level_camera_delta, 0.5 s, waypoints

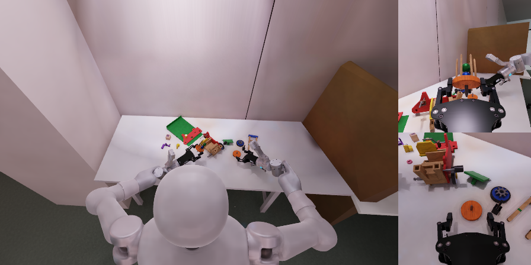R 262 1060 674, -56 50 66, 77 3 64, 69. L -16 930 628, 83 -34 44, 46 -1 -89, 53. Camera 1109, -1 78 63, 100 1 0

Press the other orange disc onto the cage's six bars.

R506507499501500498500 L500500500500500500488
